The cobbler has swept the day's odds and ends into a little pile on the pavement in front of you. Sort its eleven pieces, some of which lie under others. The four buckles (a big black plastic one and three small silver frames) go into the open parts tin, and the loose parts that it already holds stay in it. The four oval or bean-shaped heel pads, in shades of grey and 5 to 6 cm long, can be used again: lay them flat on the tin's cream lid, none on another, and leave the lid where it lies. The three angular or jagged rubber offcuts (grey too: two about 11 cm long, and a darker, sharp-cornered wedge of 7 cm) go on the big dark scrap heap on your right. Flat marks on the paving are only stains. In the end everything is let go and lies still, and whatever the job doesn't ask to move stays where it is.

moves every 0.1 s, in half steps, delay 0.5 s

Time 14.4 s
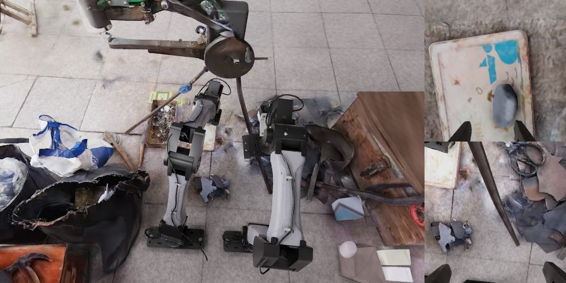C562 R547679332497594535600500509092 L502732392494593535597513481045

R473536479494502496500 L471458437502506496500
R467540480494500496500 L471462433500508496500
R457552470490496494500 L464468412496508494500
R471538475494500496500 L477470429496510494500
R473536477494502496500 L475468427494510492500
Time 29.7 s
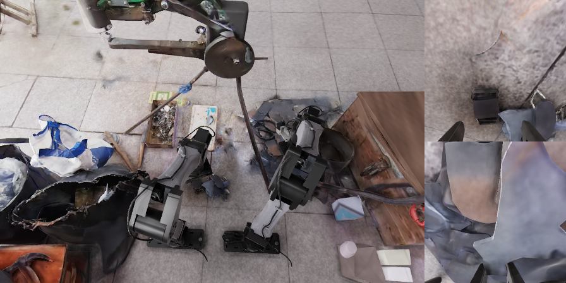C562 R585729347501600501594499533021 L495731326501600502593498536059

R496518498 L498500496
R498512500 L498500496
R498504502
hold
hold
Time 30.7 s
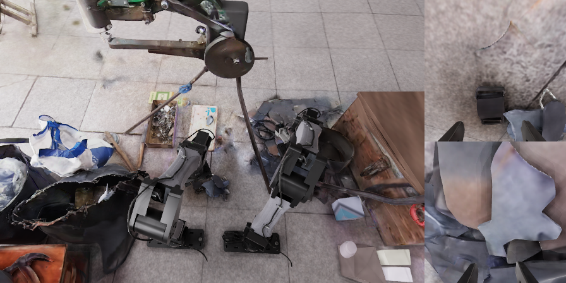C562 R585732347500600499594500535039 L494733323500600500593500538059

R489420480 L497530514
R480408467510500498509 L499520516
R472410455512500499509 L499514518506502498500
R461410440514500499505 L499514514
R465434446508500502500 L498512510
R463436446510500504513 L496510510
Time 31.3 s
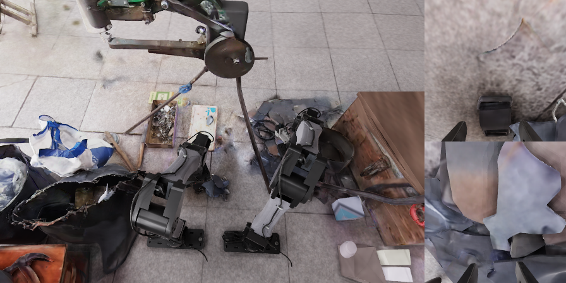C562 R584730346499600498594501535039 L493738322499600497593502538054

R461438446514500505512 L496508510
R453430436518500505506 L496508508
R462436452516500505500 L496508506
R462434454514500507500 L496506506
R460438450510502510500 L496506506
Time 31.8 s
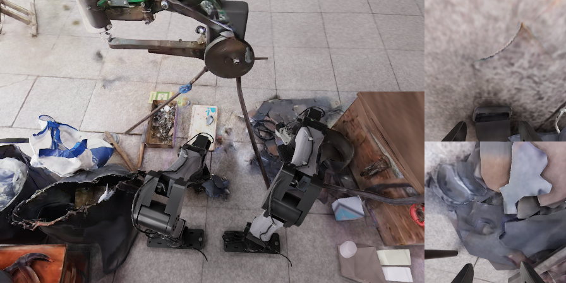C562 R581716339504600506593495535051 L493740323499600499593501537054

R460440448510502510500 L496506508
R462442450510502508500 L498504506
R464452454508500510500 L500502504
R470468467504500510500
R477478479504500508500
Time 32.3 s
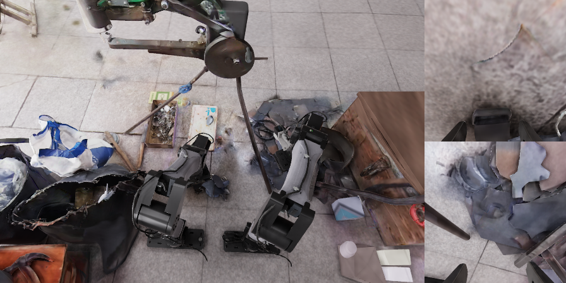C562 R576706331505599514593490535060 L493740324499600499593501537054

R481482489506500508500
R486482493506500506500
R486482493506500506500 L500500500498500500460
R486482493506502506500 L500500500500500500460
R488484495506502506500 L500500500500500500465
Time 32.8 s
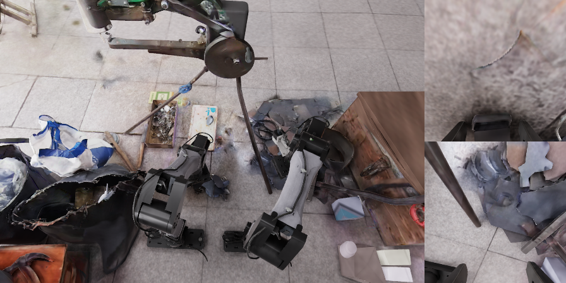C562 R572699324504598517593490535060 L493741324500600500593500537054

R492488498506502504500 L500498500500500500466
R496492500 L500498500500500500466
R500496504
R502496504
R502496504
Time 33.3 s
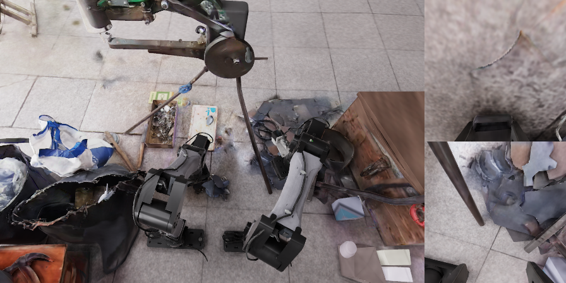C562 R570698322503598518593491535060 L493741324500600500593501536035

R504496502
R504498502
L500490500
L500482500
L500466500
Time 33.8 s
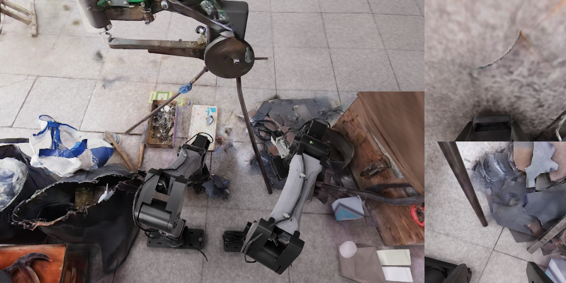C562 R569697322501598519594492535060 L493741324500600500593501536035

L500448500
L500438502
L500436502
L500446496
L498454494
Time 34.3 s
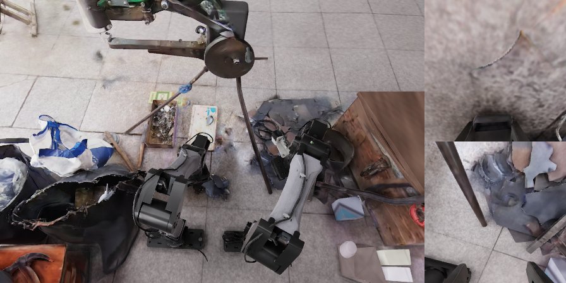C562 R570697322501598520594492534060 L493741324499600499593501536035

L498458494
L500464496
L500464498
L500464498
L500462500
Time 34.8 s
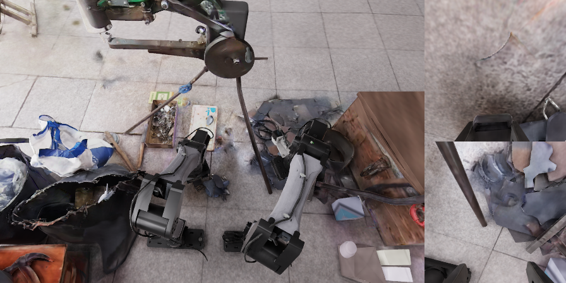C562 R570696322501598520594492534060 L493734325499600500593501536035

L500464500
L500470500
L500474498
L500476500
L500478502
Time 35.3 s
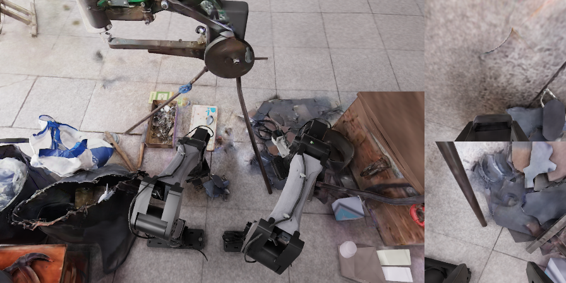C562 R570696322501598520594492534060 L493730325499600498593502536035

L500478504
L502478504
L502480502
L500488500
L500496498
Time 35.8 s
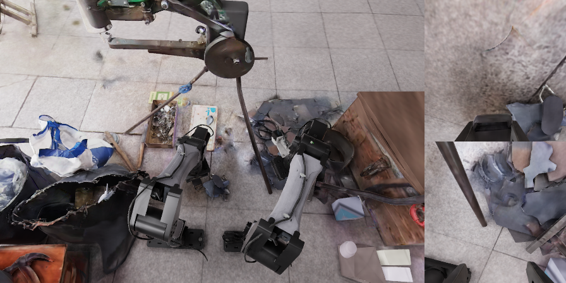C562 R570696322501598520594492534060 L493729324499600498593502536035

hold
hold
hold
hold
L490502508502498500490
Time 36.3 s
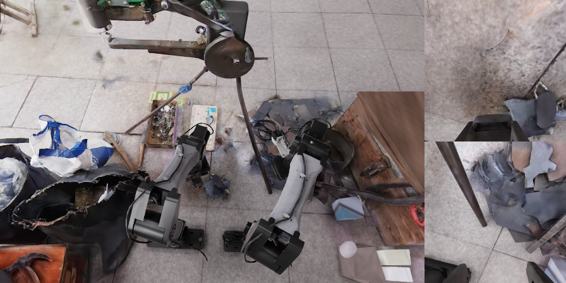C562 R570696322501598520594492534060 L493726325500600500593500536035

L479504515506496500490
L464502540514490501490
L457498564522488503490
L469498560522492503490
R492504500 L491486574526488503490
R484506501 L512476586526484503490
R478510501 L523470599528478503490
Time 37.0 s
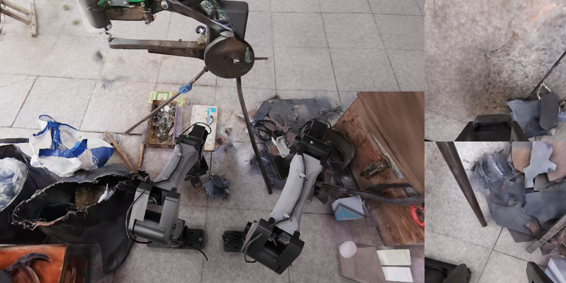C562 R570696322501598520594492534060 L491726325499600500592501539035

R464518498 L527470601526472505490
R454528496 L530472595524470505490
R448534496498502498500 L530468595524468505490
R466526498 L519482569520474503490
R462534500498506496500 L495490568520474505490
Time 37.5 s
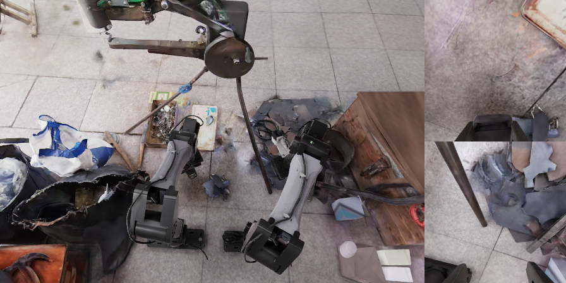C562 R569696322501598520594492534060 L486722335497599511589497546035

R450544500496508496500 L471498571520474507490
R436552499496506496500 L462494590524472507490
R434554499494508496494 L442500591526474507490
R438552501496512494494 L430508583526478507490
R438552501496512494500 L421516576524482509490
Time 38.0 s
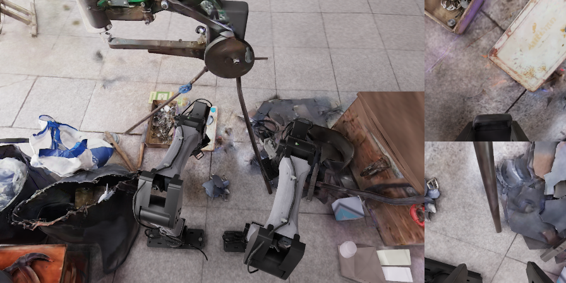C562 R560700322499598518593495536060 L491714350493597523581492558035

R458542502496514494500 L443516563520488507490
R458542502494514494500 L443526555516494507490
R450546502492514494500 L436534551516496507490
R436554499488510495500 L420544552516496509490
R452546496490510496500 L438546541512498507490
